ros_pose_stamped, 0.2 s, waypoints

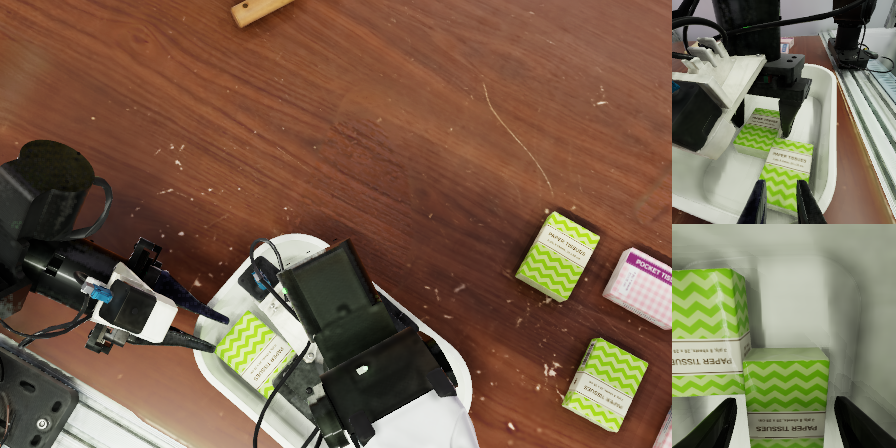R 191 11 34, 4 19 -98, 98 -21 0, 69. L 146 118 78, 8 -95 -31, -100 -7 -6, 20. Camera 161 -7 774, 18 10 -98, 49 -87 0
right_pose: {position: {x: 0.1907, y: 0.0109, z: 0.0340}, orientation: {x: -0.773, y: -0.627, z: -0.077, w: 0.060}}
right_gripper: {position: 0.0691}
left_pose: {position: {x: 0.1465, y: 0.1180, z: 0.0784}, orientation: {x: 0.578, y: -0.565, z: 0.446, w: 0.386}}
left_gripper: {position: 0.0201}

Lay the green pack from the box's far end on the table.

right_pose: {position: {x: 0.1887, y: 0.0080, z: 0.0254}, orientation: {x: -0.774, y: -0.627, z: -0.064, w: 0.060}}
right_gripper: {position: 0.0620}
left_pose: {position: {x: 0.1453, y: 0.1220, z: 0.0651}, orientation: {x: 0.605, y: -0.560, z: 0.427, w: 0.373}}
left_gripper: {position: 0.0204}
